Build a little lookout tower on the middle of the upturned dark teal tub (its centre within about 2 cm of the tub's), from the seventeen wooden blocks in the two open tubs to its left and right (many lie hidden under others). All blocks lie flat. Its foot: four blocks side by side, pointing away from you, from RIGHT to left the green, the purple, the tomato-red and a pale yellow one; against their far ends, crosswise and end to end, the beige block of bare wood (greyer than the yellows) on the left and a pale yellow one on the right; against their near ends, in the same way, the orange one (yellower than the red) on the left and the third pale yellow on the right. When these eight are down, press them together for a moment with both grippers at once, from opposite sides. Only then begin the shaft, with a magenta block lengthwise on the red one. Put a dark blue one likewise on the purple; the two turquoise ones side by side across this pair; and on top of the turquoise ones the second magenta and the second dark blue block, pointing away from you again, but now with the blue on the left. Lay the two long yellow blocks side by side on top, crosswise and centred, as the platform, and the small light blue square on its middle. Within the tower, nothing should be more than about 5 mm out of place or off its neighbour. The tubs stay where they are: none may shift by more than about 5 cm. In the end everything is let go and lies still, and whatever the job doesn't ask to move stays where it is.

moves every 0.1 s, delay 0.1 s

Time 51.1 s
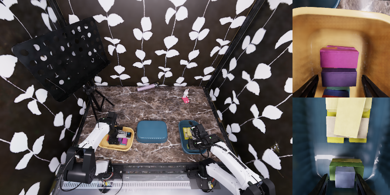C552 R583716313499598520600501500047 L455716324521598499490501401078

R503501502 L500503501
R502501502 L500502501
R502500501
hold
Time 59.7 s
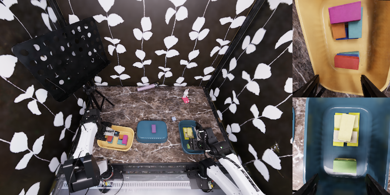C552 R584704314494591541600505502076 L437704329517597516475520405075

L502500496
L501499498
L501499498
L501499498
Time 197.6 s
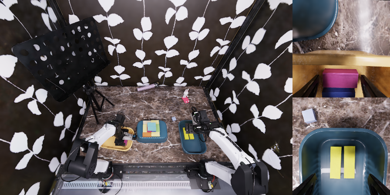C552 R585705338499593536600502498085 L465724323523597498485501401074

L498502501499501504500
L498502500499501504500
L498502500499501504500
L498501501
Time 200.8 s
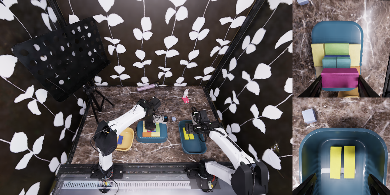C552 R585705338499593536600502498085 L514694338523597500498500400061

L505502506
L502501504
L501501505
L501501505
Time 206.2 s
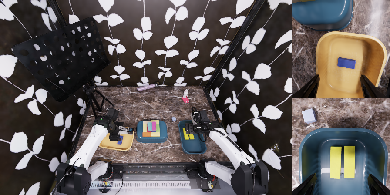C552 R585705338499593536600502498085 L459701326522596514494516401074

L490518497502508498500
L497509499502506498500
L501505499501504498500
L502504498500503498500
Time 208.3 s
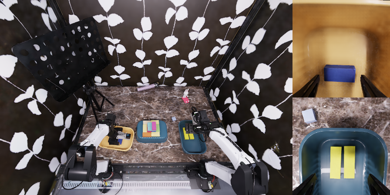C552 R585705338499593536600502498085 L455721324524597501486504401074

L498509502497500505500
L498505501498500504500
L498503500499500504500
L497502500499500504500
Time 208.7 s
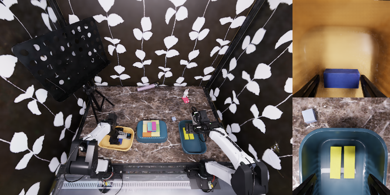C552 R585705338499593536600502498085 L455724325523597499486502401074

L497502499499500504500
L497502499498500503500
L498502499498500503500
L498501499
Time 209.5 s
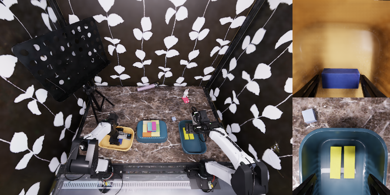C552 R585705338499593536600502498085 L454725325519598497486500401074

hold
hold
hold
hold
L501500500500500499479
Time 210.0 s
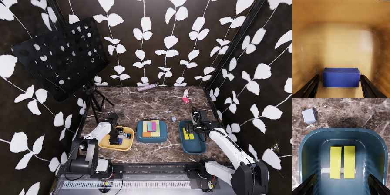C552 R585705338499593536600502498085 L454724325519598497486500401074

L501500500500500499479
L501500500500500499488
L501500500500500499492
L501493500501500499492
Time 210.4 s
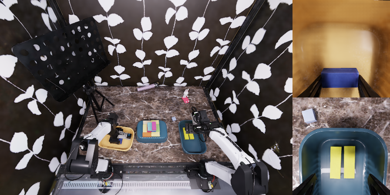C552 R585705338499593536600502498085 L454724325519598497486500401061

L501485501502500499492
L501466501
L501449501
L502439499501499499490
L503438493497498499490
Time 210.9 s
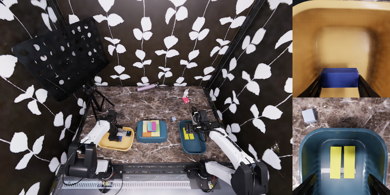C552 R585705338499593536600502498085 L455714328520598501486504401061

L517450492495497499490
L531461494494496499490
L550471501495494498490
L560477510497491498490
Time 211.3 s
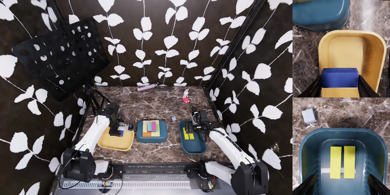C552 R585705338499593536600502498085 L462697330521598502485505401061

L568482519499488497490
L571484524502486496490
L569492527503485496490
L568500528503486497490
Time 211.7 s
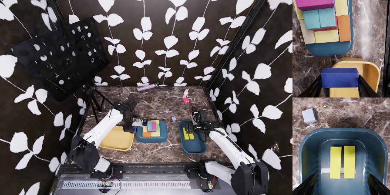C552 R585705338499593536600502498085 L481692333523597499488502401061

L556507526502489499490
L547510524501491501490
L531508519501493501490
L521504515502495501490
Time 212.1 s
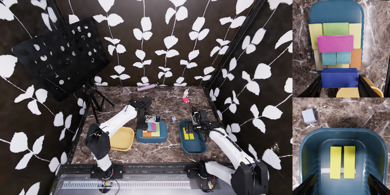C552 R585705338499593536600502498085 L503694339523597499496500400061

L510500510503496500490
L505498508503497500490
L503498506503498500490
L503498506503499500490
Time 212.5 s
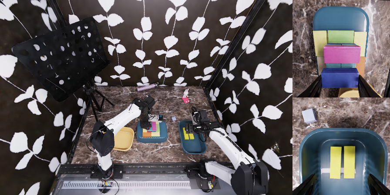C552 R585705338499593536600502498085 L506695340522598499499500400061

L502499506
L502499505
L502500505
L502500504
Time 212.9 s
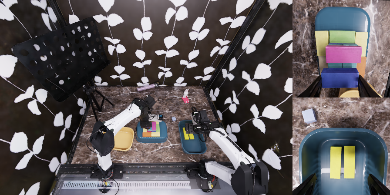C552 R585705338499593536600502498085 L506695341522598500499501400061

L502500503
L502500502
hold
hold
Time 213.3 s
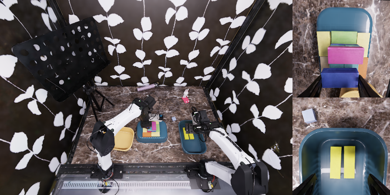C552 R585705338499593536600502498085 L506695342522598502499502400061

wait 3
R500508500 L500501499499500499490
R500516501 L502502497498500499490
R500532501495501500500 L503503496
R500544502491501499500 L503504495497500499490
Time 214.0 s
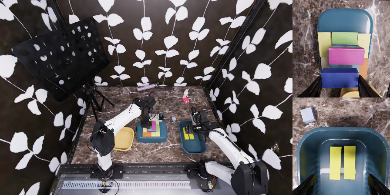C552 R585708338499594535600502498085 L507695342522597502500503400061

R500543503490500499500 L504504494497501499490
R499537503491500499500 L504505494497501500490
R499523505495500500500 L504504494497501500490
R499515504497501500500 L504504494497500500490
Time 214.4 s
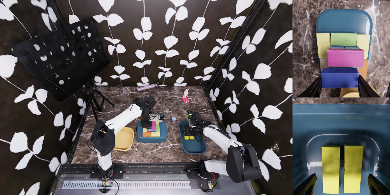C552 R585721337501597523600500498085 L508696341522598502499502400061

R499508503 L503502495
R500504501 L502501495
R500503500 L502501496
R500502500 L501502496
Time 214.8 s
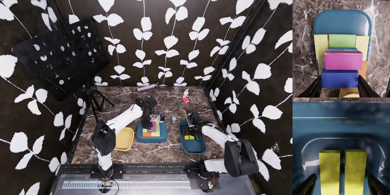C552 R585723338501598521600500498085 L508696341521598501499501400061

R500502499 L501502496
R500503499 L501502497
R500503499 L501502496
R500502499 L500502496
R500501499 L500502496
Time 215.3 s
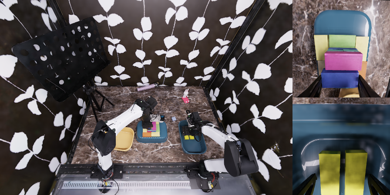C552 R585724338501598521600500498085 L508696341521598501500501400061

L500502497
L500502497
L500502498
L499502498
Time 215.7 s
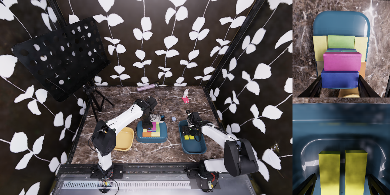C552 R585724338501598521600500497085 L509696340522598500499500400061

hold
hold
hold
hold
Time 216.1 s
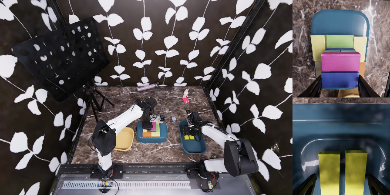C552 R585724338501598521600500497085 L508697340522598499499499400061

hold
R500501499499499500484 L500499501500500500515
R500501499499499500484 L500498501500500500515
R500500499500499500485 L500498501500500500511
R500499499500499500493 L500499501
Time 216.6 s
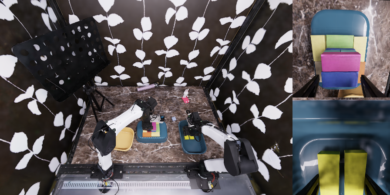C552 R585724338501598521600500497068 L508697340522598499499499400075

R500499499500499500489 L500491501
R500499500500500500493 L500484501
R500499500500500500491 L496468499501499499500
R500499500500500500492 L490457497501499499500
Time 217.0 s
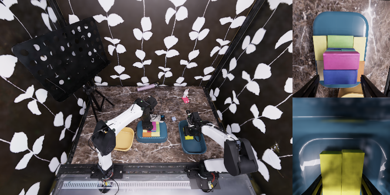C552 R585724338501598520600500497059 L509694340522597500499500400075

R500499500500500500492 L471463492502496499475
L454470487503494498475
R500497500501500500490 L431484482502490499487
R500494500502500500490 L419494483502487500500
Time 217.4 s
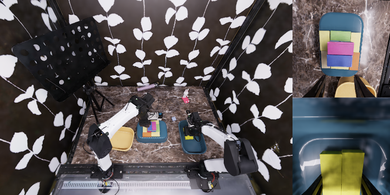C552 R585724338501598520600500497059 L502685338524597503504502400050

R500489500504500501490 L417508484501486501500
R500484501506500501490 L419518485501486502500
R500480501508500501490 L424523487500488502500
R500479501508499501490 L427524489501490502500
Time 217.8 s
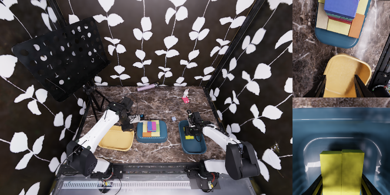C552 R585721338500597524600500497058 L474689332521598505523500403050

R500481500508499501490 L439518493501494501500
R499483501507499501490 L450513493501497501500
R500489500504500501490 L468506495
R499495501 L478503495502503499500
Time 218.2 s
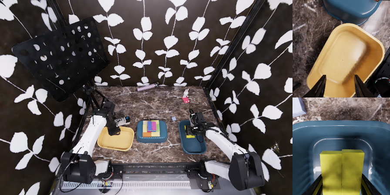C552 R585715338499595532600502497058 L453695330518598506536499407050

R499498501 L490500495502504499500
R499498502 L495499496502504499500
R499497503 L499498496501503500500
R499497503 L499499496
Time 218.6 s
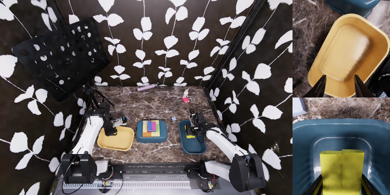C552 R585714338499595532600502497058 L450696330519598506535499406050

R499497503 L499499496
R499497503 L499499496
R499497503 L499499497
R499498503 L499499498
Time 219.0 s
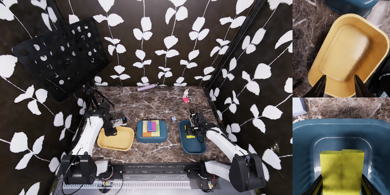C552 R585714338499595532600502497058 L450696330519598506534500406050

R499498503
R500498503
R500498503
R500498503
R500498503
R500498502
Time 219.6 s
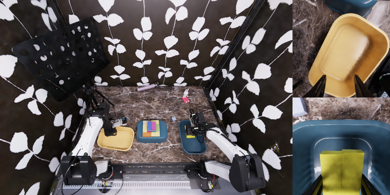C552 R585714338499595532600502497058 L449695330519598507533501406050

R500499502
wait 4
R500492501
R500484500501500500490
R498468499500494499490
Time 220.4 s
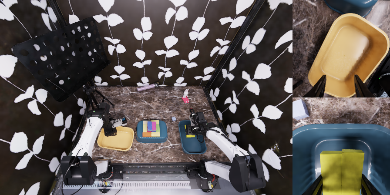C552 R585713339499594534600502497058 L449695329519598507533501406050

R496457495498488499490
R479459493496476497490
R463467490493466496490
R443479486491452494490
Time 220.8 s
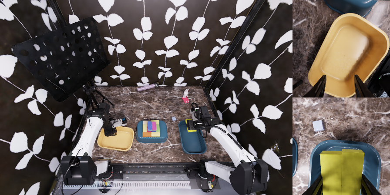C552 R582697343495592539600502510058 L449695329519598507533500406050

R431486486490442492490
R427487487492435491490
R427486488494432491490
R425486490497431492490
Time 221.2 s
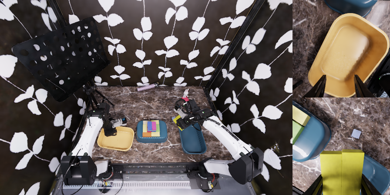C552 R558688344480594529578497562058 L449695329519598507533500406050

R424488489499431492490
R424497488499440493490
R426504487499449494490
R439513487496467494490
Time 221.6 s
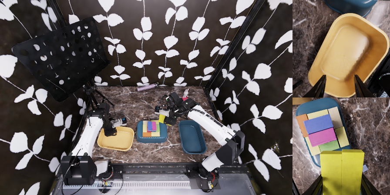C552 R533681345471594518531491595058 L449695329519598507533500406050

R451518488494481494490
R470519489493492494490
R482517490493497494490
R494513490494499495490
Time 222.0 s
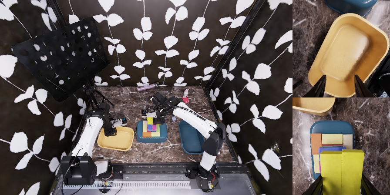C552 R513684344470595510503490599058 L449695329519598507533500406050

R499511491495500495490
R502511491495500495490
R502511492495500496490
R501511492495500496490
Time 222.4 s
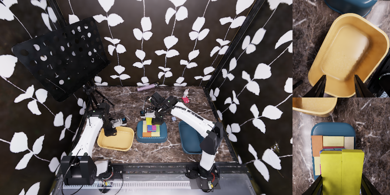C552 R511684344470595509502491600058 L449695329519598507533500406050

R501511492495500496490
R501510493496500496490
R501507495497500497490
R501502497
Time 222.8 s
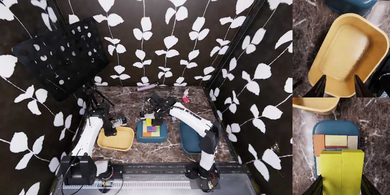C552 R511687342473596506502494600058 L449695329519598507533500406050

hold
hold
hold
hold
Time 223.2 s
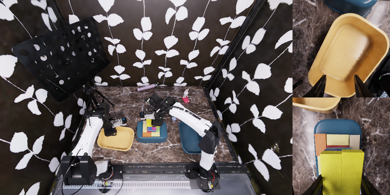C552 R512687342474596505502495600058 L449695329519598507533500406050

hold
R500503501
R500505500500501498490
R500509500499501498490
R500512500498501497490
R499512500498501497490
R499511498498500497490
R498509497
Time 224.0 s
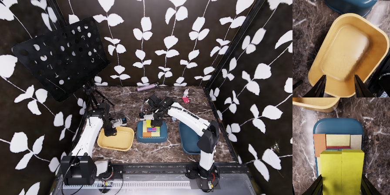C552 R511690342476597503503497600058 L449695329519598507533500406050

R497507496499500498490
R497507496
R498508497499501498490
R499507499
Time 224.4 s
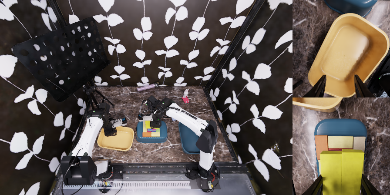C552 R510691340477597502502498600058 L449695329519598507533500406050

R500507500
R501505501
R501505501
R501504500
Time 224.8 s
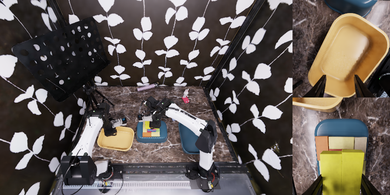C552 R510692340478598502503499600058 L449695329519598507533500406050

R501504500
R501504500
R501504500
R501504500
R500502500
hold
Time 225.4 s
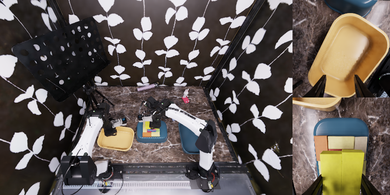C552 R510693340479598502503499600058 L449695329519598507533500406050

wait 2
R500501500
R500502500499500499490
R500501500499500499515
R500500500500500499515
R501499499500500499512
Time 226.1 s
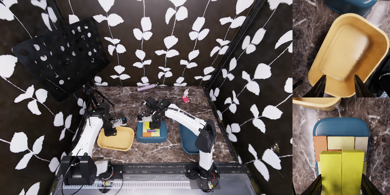C552 R510694340479598501503499600066 L449695329519598507533500406050

R501498500
R501491500
R501484500
R504470501500502501500
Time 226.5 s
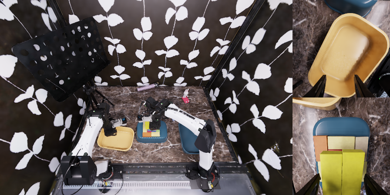C552 R510694340480598501503499600072 L449695329519598507533500406050

R508461502500505501500
R525467509500513501474
R540478515499519502474
R560495525498532502485
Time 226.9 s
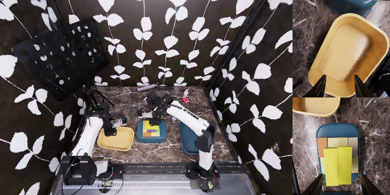C552 R511683343477597505508497600055 L449695329519598507533500406050

R570497533500542504500
R569506539503552506500
R564516544505557507500
R561529546506559506500
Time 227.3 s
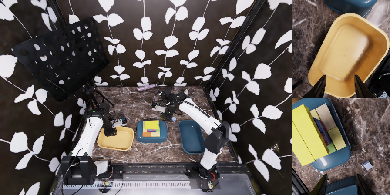C552 R534687352481598510549501587047 L449695329519598507533500406050

R559534549507559505500
R552532547509552505500
R547527544511544505500
R530527534510531504500
